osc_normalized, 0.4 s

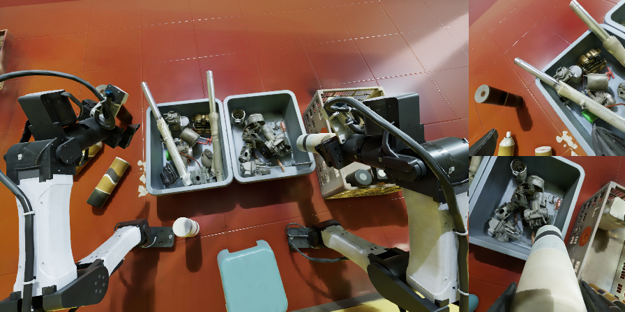R 229 -247 352, 52 13 -84, 45 -88 15, 56. L 311 312 327, 75 -16 -64, -46 -83 -32, 88. Camera 6 4 818, 37 -2 -93, 1 -100 2

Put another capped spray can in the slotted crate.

[0.141, -0.254, 0.055, -0.049, -0.030, -0.126, 0.66, 0.000, 0.000, 0.000, 0.000, 0.000, 0.000, -0.92]
